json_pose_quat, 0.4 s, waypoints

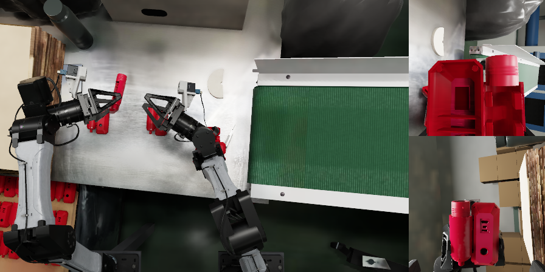R 482 71 234, 50 84 21, -5 26 -96, 94. L 482 154 258, 35 -87 -35, 2 -36 93, 71. Camera 286 -92 1083, 12 1 -99, 0 -100 -1
{"right": {"position": [0.482, 0.071, 0.234], "rotation": [0.765, -0.591, 0.217, -0.138], "gripper": 0.094}, "left": {"position": [0.482, 0.154, 0.258], "rotation": [0.553, 0.814, 0.110, 0.140], "gripper": 0.071}}

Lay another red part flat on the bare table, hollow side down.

{"right": {"position": [0.520, 0.146, 0.253], "rotation": [0.761, -0.590, 0.226, -0.144], "gripper": 0.095}, "left": {"position": [0.483, 0.154, 0.255], "rotation": [0.551, 0.816, 0.112, 0.137], "gripper": 0.060}}
